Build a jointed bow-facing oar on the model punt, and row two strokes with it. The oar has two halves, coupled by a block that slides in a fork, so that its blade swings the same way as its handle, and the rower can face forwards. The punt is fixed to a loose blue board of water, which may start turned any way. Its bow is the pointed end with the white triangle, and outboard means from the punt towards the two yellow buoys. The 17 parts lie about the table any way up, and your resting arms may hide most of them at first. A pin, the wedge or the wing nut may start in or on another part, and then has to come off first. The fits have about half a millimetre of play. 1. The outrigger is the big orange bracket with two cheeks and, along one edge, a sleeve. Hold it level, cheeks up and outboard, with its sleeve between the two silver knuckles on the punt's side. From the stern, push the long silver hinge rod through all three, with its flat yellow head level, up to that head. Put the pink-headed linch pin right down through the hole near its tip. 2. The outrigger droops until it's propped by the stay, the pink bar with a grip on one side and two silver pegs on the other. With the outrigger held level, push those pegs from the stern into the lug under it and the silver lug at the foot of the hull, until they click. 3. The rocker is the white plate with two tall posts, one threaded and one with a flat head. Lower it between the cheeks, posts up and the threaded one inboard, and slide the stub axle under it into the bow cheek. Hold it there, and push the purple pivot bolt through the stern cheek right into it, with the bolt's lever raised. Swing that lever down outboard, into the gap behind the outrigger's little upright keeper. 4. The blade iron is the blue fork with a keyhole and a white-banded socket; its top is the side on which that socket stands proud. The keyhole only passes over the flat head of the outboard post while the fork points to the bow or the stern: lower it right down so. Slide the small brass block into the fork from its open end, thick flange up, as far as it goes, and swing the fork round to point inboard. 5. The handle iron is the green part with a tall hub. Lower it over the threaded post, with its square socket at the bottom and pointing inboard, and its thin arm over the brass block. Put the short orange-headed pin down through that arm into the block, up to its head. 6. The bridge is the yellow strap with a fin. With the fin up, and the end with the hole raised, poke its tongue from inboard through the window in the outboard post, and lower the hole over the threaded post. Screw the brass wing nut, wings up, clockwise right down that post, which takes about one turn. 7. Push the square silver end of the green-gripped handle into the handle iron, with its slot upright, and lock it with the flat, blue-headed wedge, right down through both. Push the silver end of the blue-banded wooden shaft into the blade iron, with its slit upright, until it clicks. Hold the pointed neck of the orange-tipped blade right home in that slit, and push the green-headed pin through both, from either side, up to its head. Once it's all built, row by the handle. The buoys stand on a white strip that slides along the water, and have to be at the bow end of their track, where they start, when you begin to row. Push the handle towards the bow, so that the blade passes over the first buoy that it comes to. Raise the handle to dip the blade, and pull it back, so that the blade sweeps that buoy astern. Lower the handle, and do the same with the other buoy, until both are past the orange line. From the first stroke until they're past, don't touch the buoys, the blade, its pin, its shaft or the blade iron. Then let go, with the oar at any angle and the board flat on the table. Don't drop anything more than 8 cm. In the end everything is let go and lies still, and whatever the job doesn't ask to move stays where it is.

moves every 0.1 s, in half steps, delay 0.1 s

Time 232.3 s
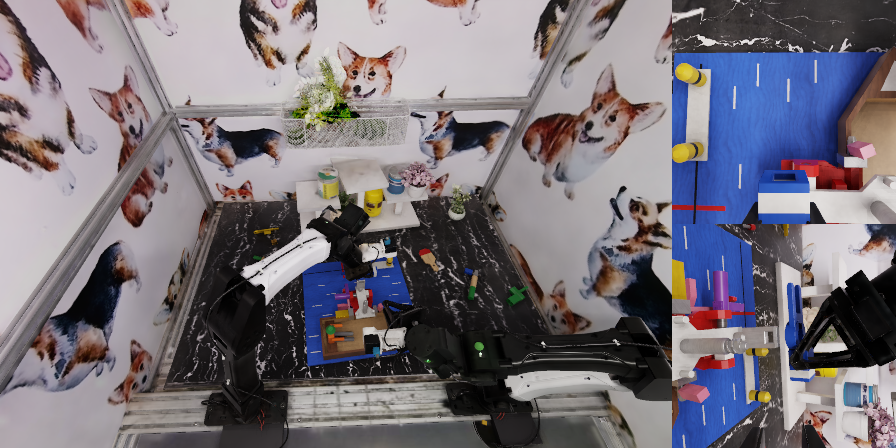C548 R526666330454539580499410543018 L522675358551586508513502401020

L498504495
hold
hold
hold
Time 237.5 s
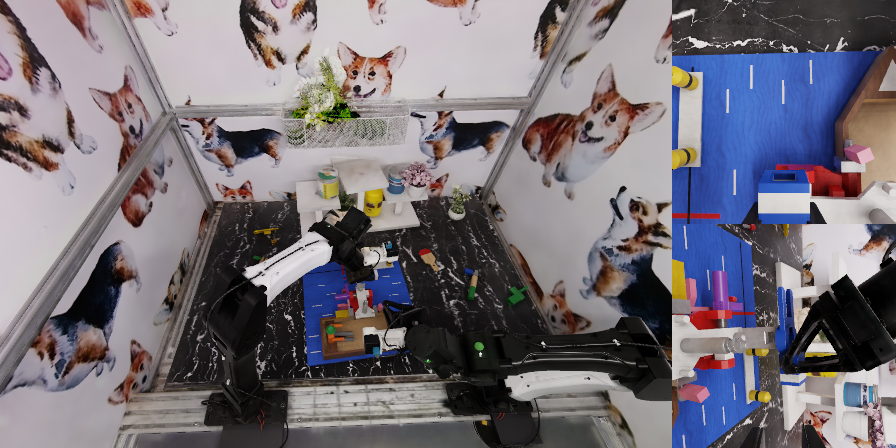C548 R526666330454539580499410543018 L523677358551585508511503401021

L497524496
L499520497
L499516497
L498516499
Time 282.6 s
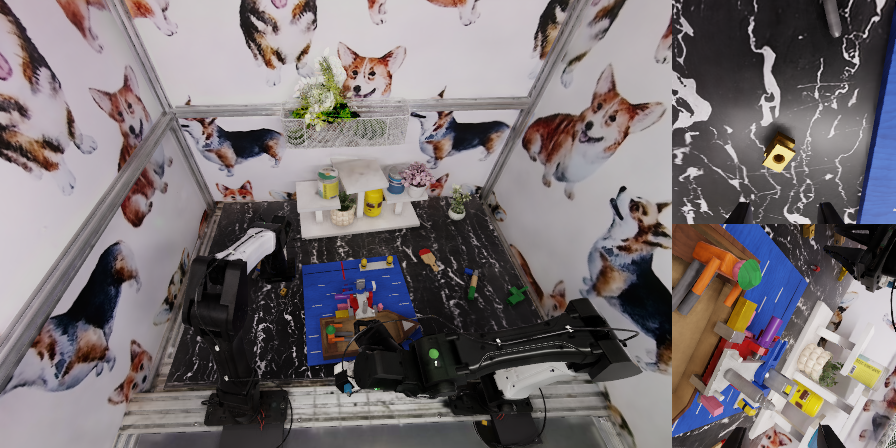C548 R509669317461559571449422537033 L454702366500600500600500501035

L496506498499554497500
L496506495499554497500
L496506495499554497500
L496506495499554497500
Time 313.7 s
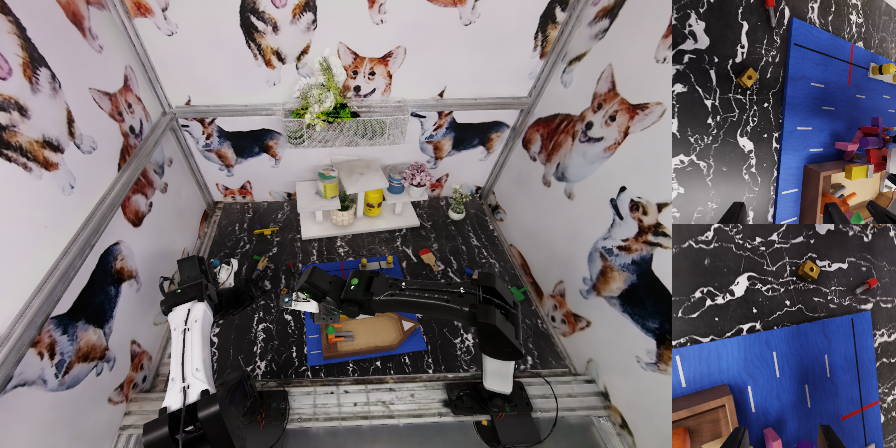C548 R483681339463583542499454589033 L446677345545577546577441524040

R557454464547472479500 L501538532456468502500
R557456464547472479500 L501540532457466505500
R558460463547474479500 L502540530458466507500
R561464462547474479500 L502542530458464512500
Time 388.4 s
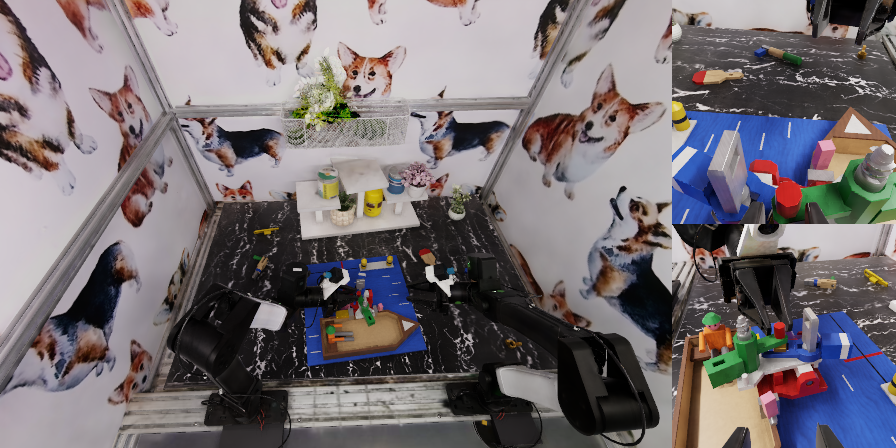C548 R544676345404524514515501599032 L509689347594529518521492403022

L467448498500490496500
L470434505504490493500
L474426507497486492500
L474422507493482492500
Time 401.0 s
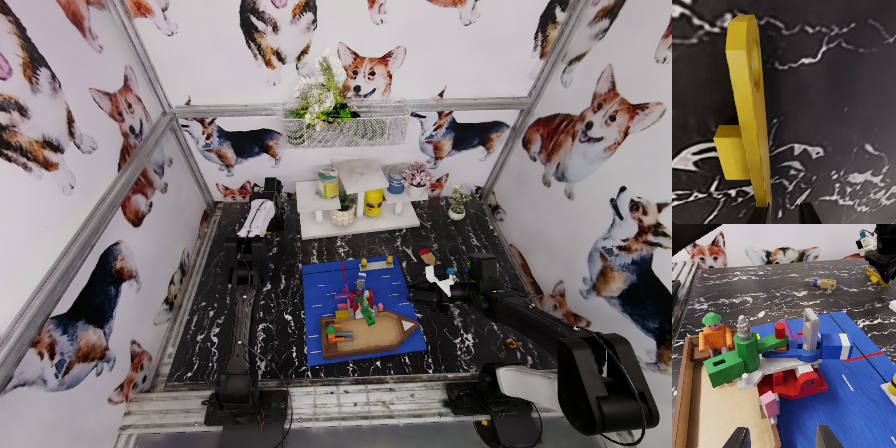C548 R544676345404524514515501599032 L438711437488591539481460590005

L500516491494500499495
L501514489
L500512491
L500512491
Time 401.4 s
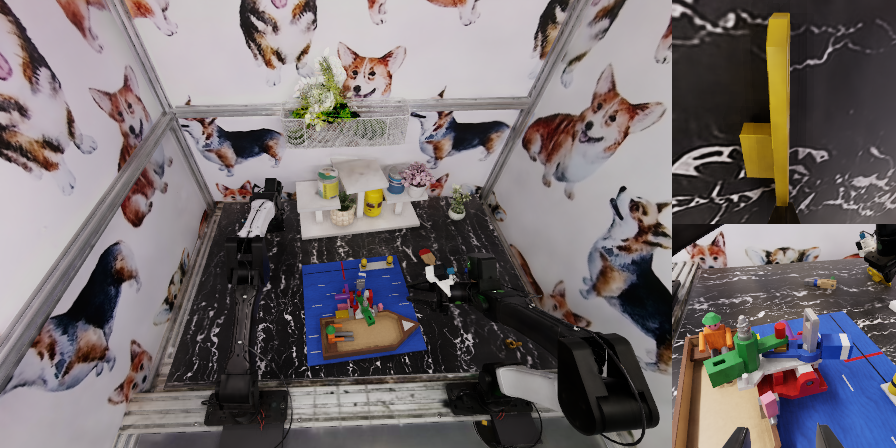C548 R544676345404524514515501599032 L438712437488591539481460590000

L500512491
L499512493
L500512491
L500512491
L500512491
L500512491
L500512491
L500512491
L500512491
L500512491
L500512491
L500512491
L500512491
L500512491496500500520
L500512491496500500520
L500512491496500500515
L499496497
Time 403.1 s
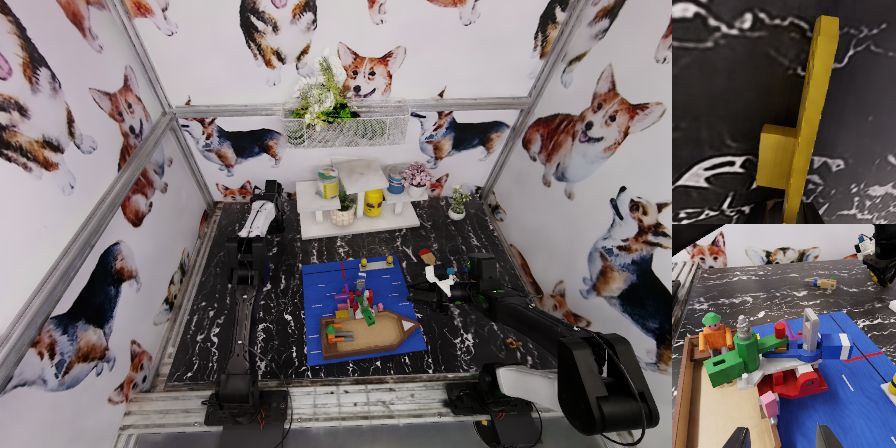C548 R544676345404524514515501599032 L438714436488592537481462590019

L499496497
L499496497
L503478486
L509460475497500501500
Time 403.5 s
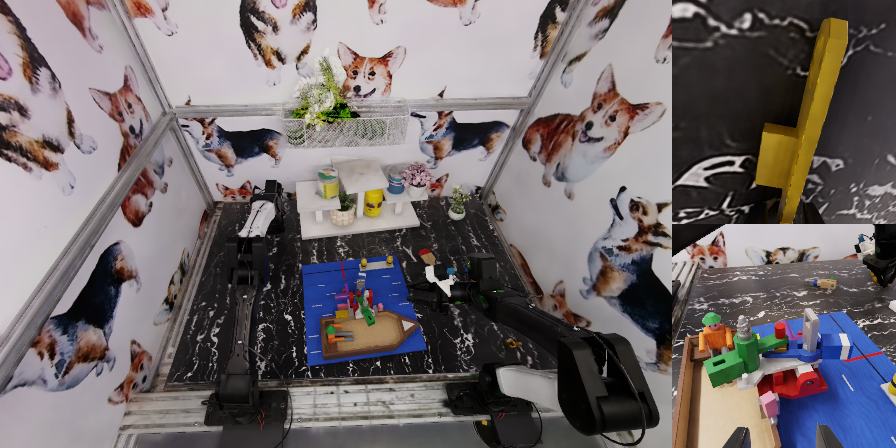C548 R544676345404524514515501599032 L438714436488592537481461590019

L513442466
L517424459
L516426465
L513426480
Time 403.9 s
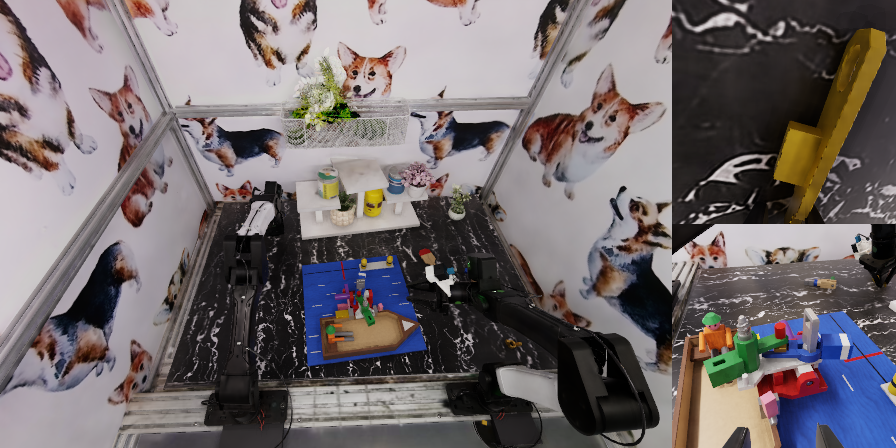C548 R544676345404524514515501599032 L438714431488594533480466592019

L511424497506500501500
L511424501509500500500
L511424501509500500500
L511424510513500500500
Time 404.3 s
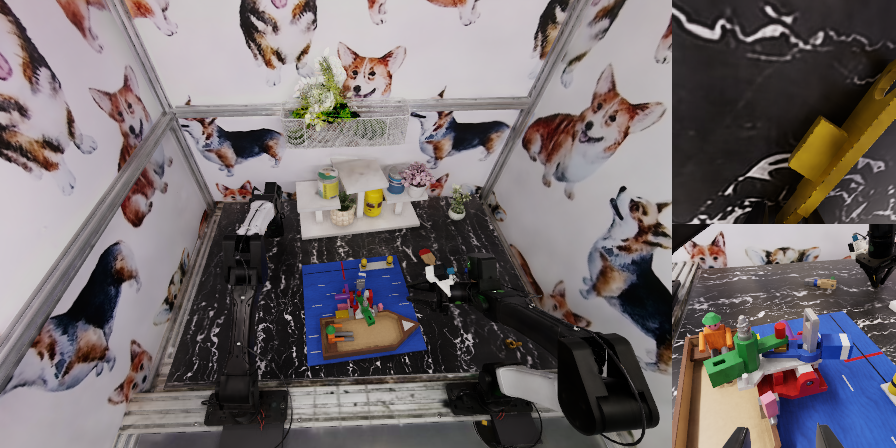C548 R544676345404524514515501599032 L438714429488595530480468593019

L510424512513500500500
L509426518517500502500
L506432523520500501500
L501454521515498501500
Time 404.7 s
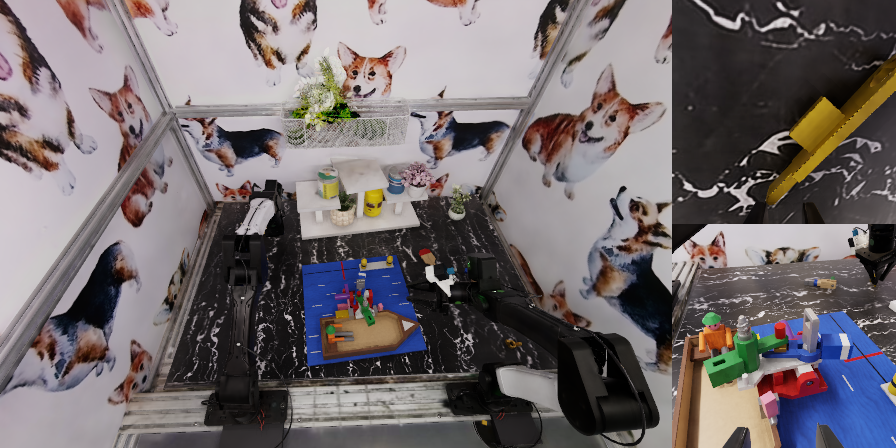C548 R544676345404524514515501599032 L439707429489594531481467593019

L496484516508498502500
L494510508
L495522502
L496526500
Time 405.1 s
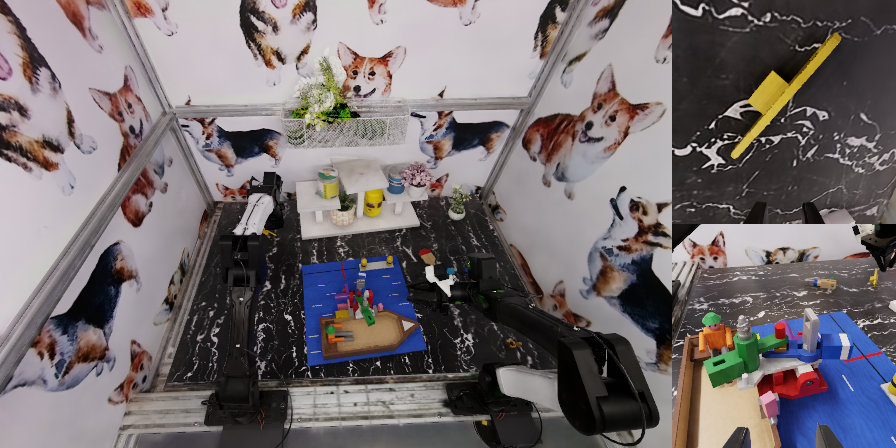C548 R544676345404524514515501599032 L439701431488592537481462590019

L496526498
L497528496
L499526497
L502522496
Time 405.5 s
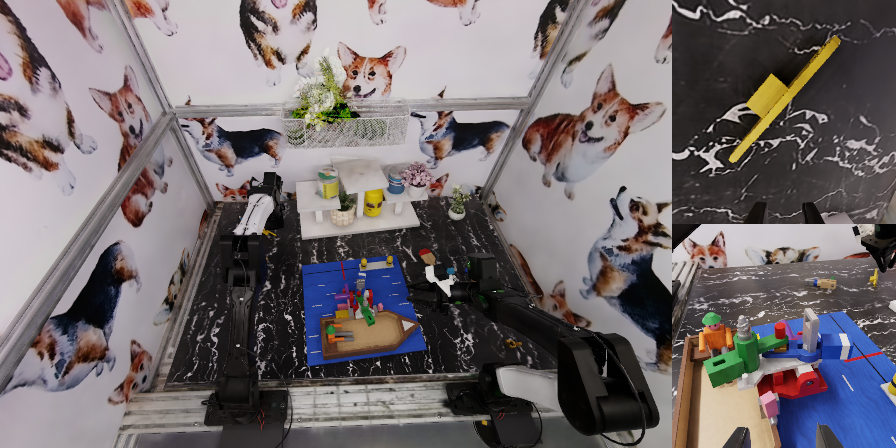C548 R544676345404524514515501599032 L439703431488592536481462591019

L500514496
L499506497
hold
hold
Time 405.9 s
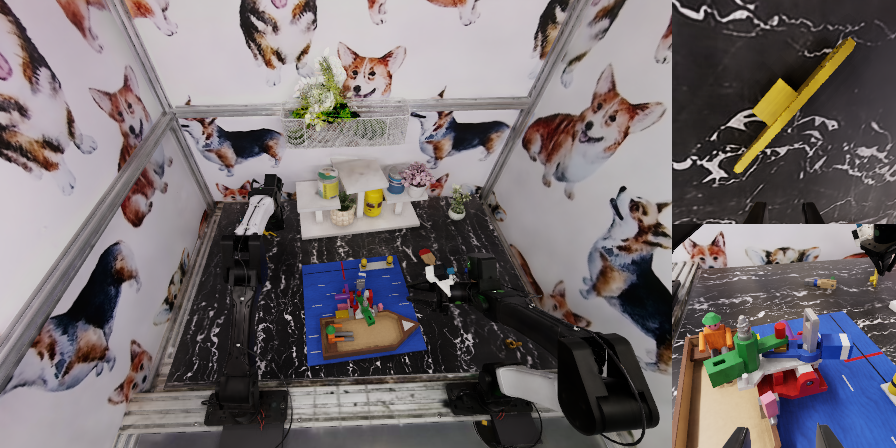C548 R544676345404524514515501599032 L439704431488593535481463591019

L500494496497516501500
L497486492494532499500
L497480489494546499500
L495472488492554498500
L489466487496558498500
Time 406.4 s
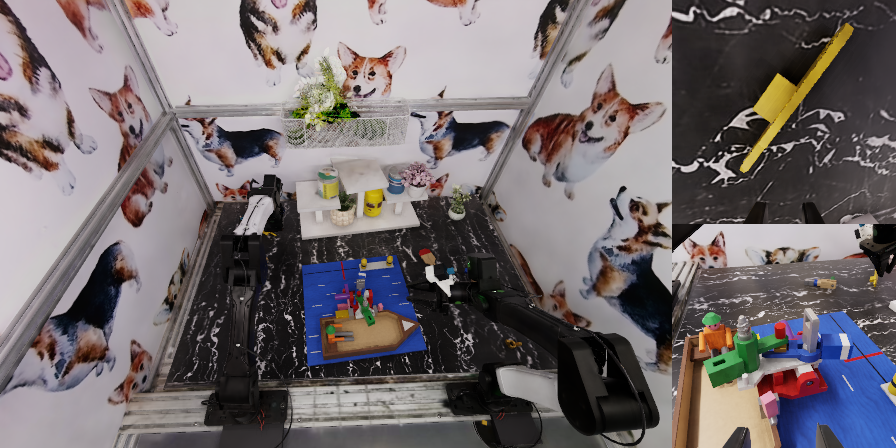C548 R544676345404524514515501599032 L439705430492594533496467594019

L487462486497560496500
L491476482500562496500
L494480481503562495500
L498482483505564494500
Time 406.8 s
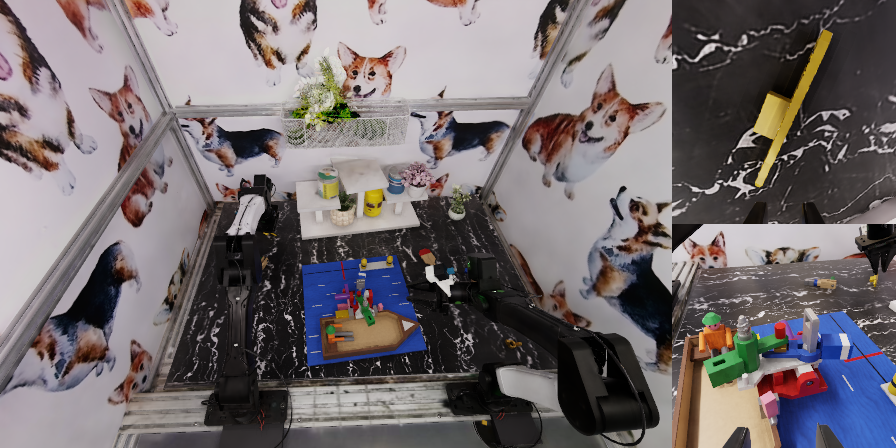C548 R544676345404524514515501599032 L436707427502596528520472594019

L500470496514564494500
L503464508521560495500
L503468511521554495500
L507472522521540495500
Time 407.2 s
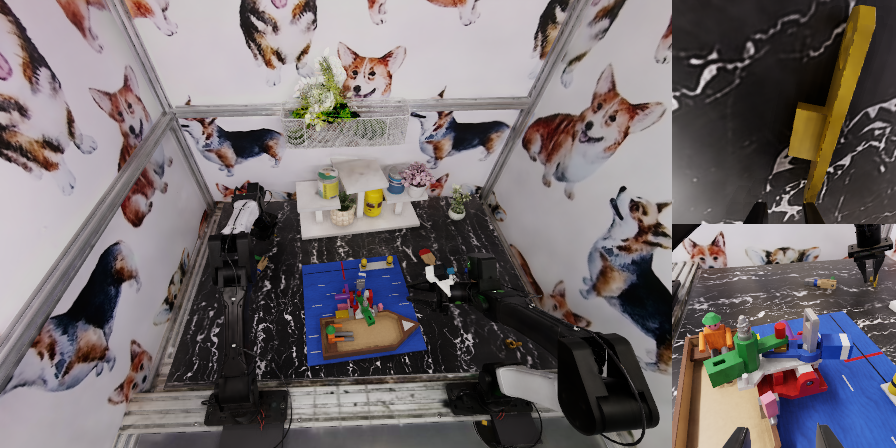C548 R544676345404524514515501599032 L436712424511596526544472585019

L509476525518526496500
L510484523515514497500
L508494520511508497500
L506494514509506496500
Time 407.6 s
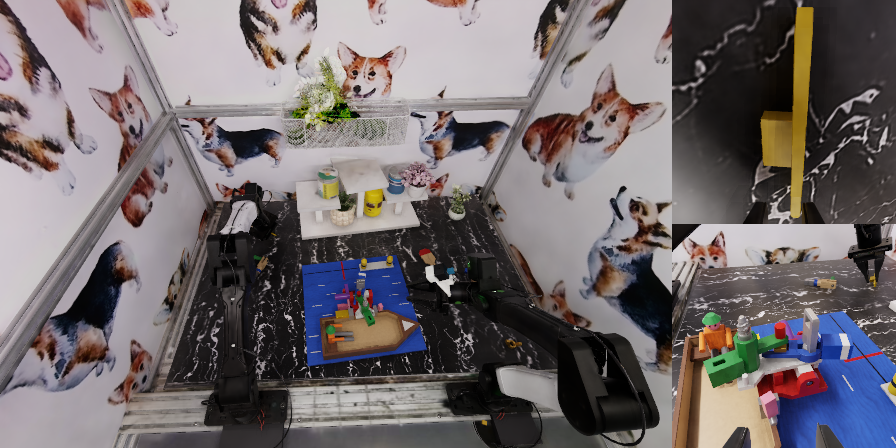C548 R544676345404524514515501599031 L436711427514594530550467580019

L508500511506506497500
L511508510505506496500
L511512510503506495500
L511518510503504495500
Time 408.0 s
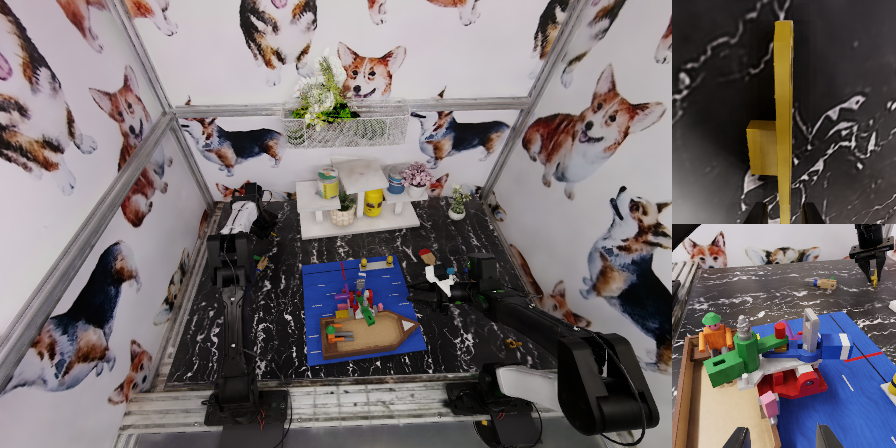C548 R544676345404524514515501599031 L436712428514594532551466579019

L511518510502504496500
L511506510503504495500
L509502509505504496500
L507502508503504495500
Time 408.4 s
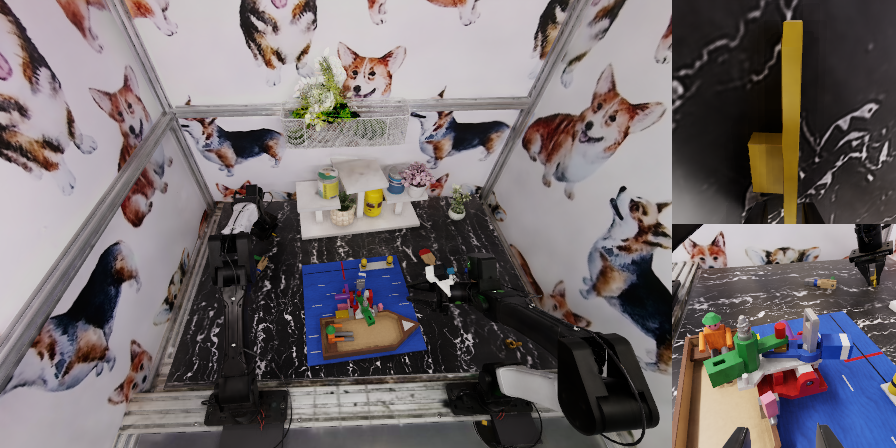C548 R544676345404524514515501599031 L436714428514594531551466579019

L508502506502504496500
L508500506
L508502506
L507502504
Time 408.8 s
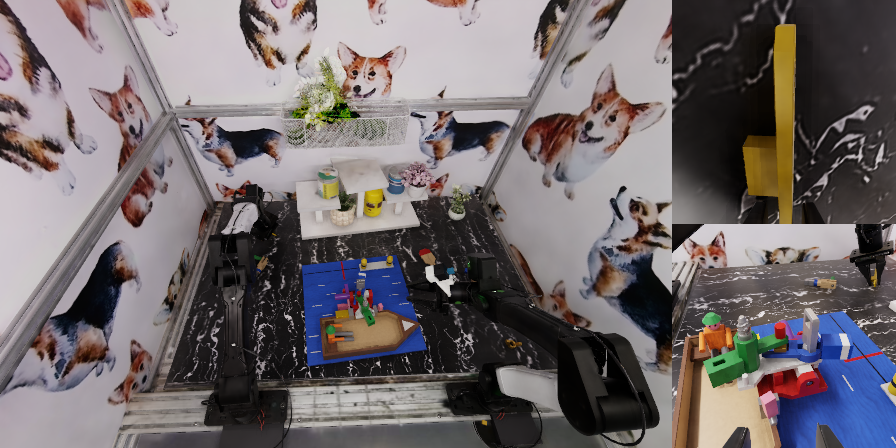C548 R544676345404524514515501599031 L436714429515593532551465579019

L504502500
hold
hold
hold
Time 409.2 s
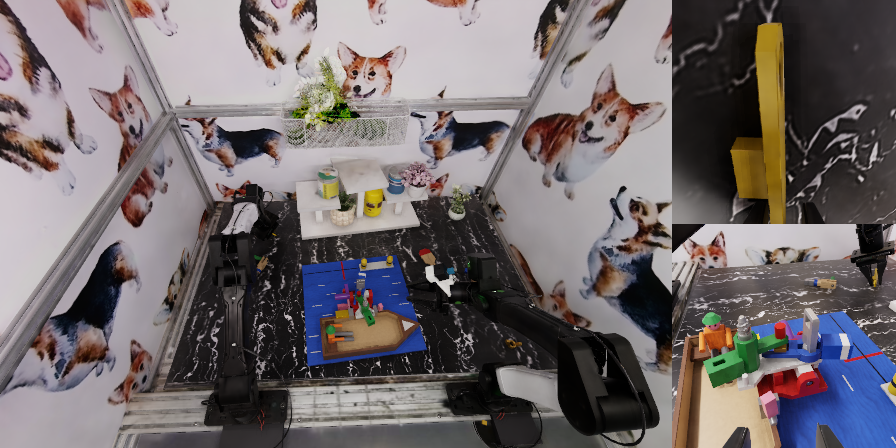C548 R544676345404524514515501599031 L437714429516593532552464578019

hold
hold
L499502497500500500481
L499502497500500500481
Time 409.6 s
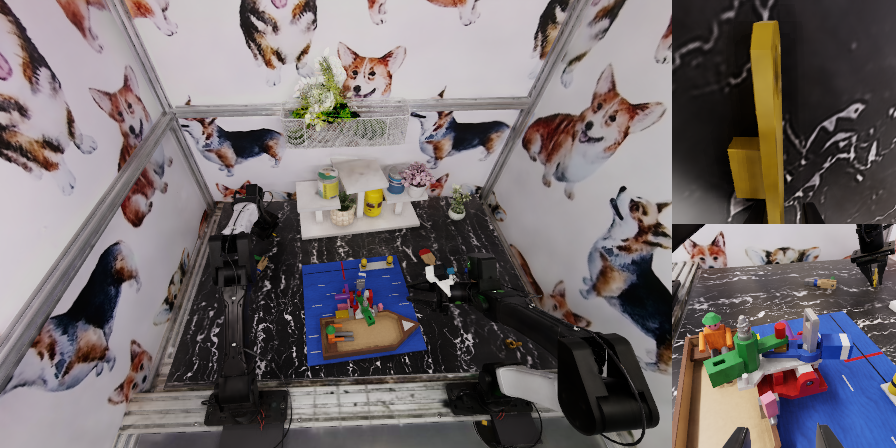C548 R544676345404524514515501599031 L437714429517593532552464578007

L501498498500500500494
hold
hold
hold
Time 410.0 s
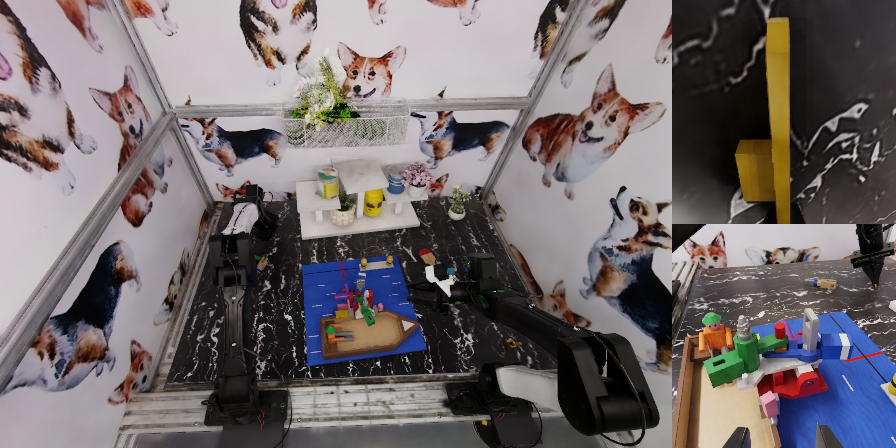C548 R544676345404524514515501599031 L437714429517593532552464578004

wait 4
L498482499
L498462499
L508436489
L518410482
L515412490
L527392483511498501497
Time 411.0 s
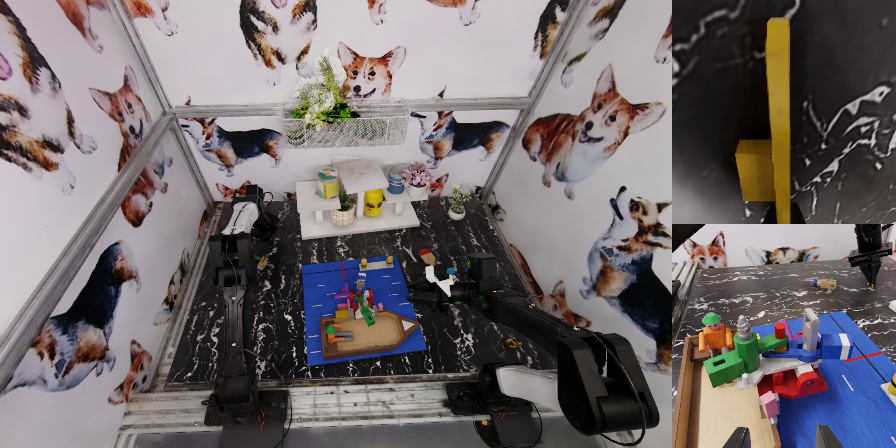C548 R544676345404524514515501599031 L438713426517595527552468579004

L537386472513498500497
L544388464512498499497
L548386469517504502497
L547392470520510506497
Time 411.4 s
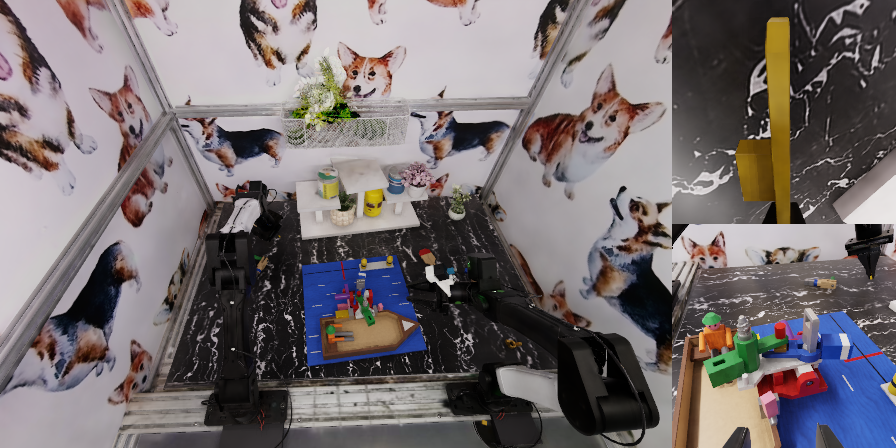C548 R544676345404524514515501599031 L445702418519595527554467578004

L530416482517508507497
L525422486521518511497
L523426487525530513497
L526424475525540517497
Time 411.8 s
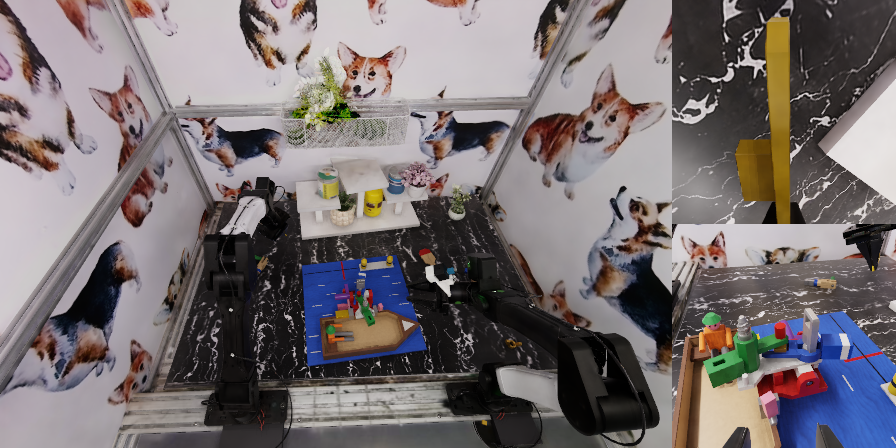C548 R544676345404524514515501599031 L452696412519594527561467572004

L529412479531546518497
L536404483535550519497
L537408481535550519497
L534410482535550520497
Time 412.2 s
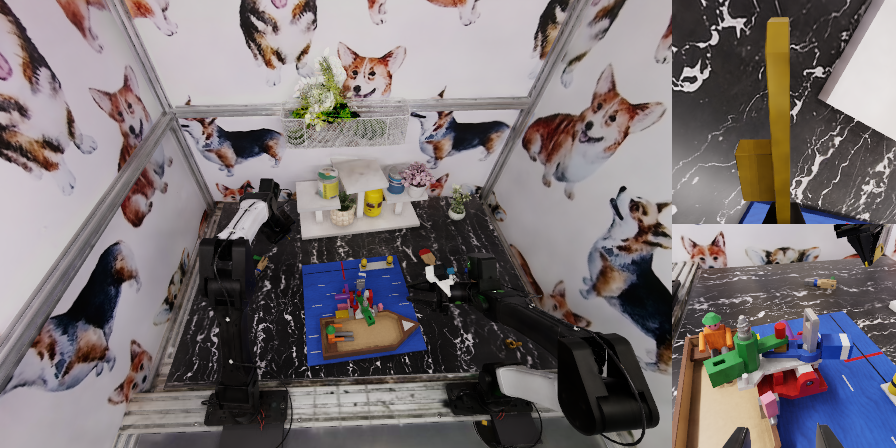C548 R544676345404524514515501599031 L457689406519593530578466553004

L533414479533550519497
L534416477533550519497
L535416476533550519497
L535416476535550519497
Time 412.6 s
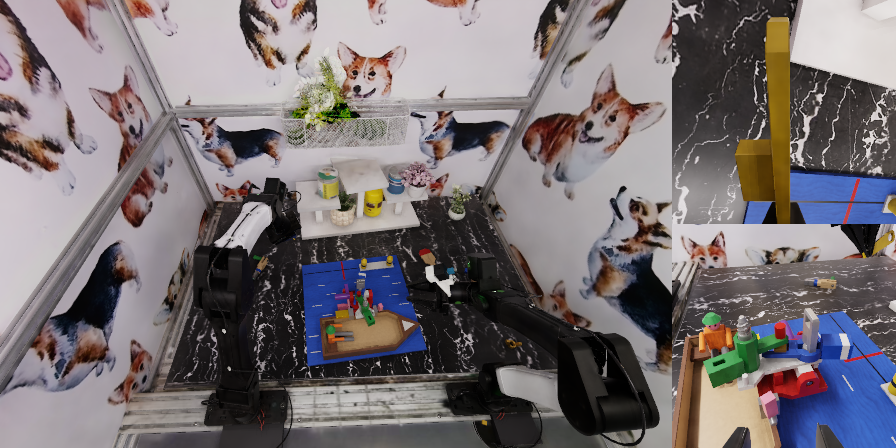C548 R544676345404524514515501599031 L463683399521592534591469528004

L537414477535550519497
L535416476535548519497
L536414478536548517497
L536418474536548517497
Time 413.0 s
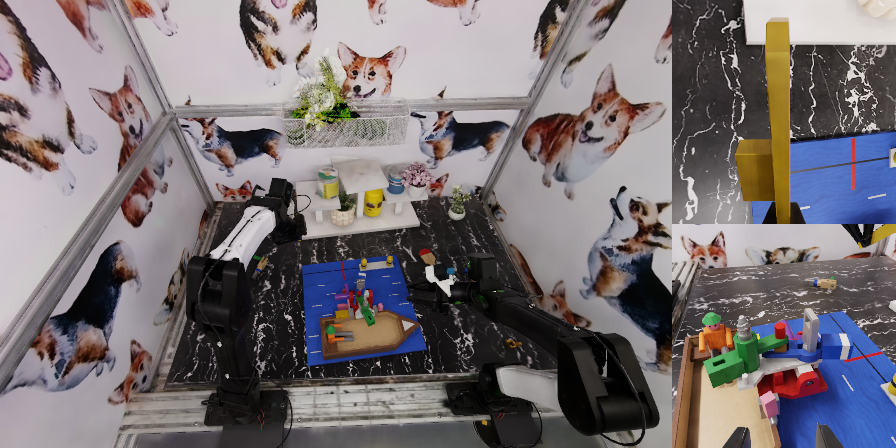C548 R544676345404524514515501599031 L470676393523590537597475501004

L536418474536548517497
L540422471536548517497
L543424470536548517497
L544430467536548517497
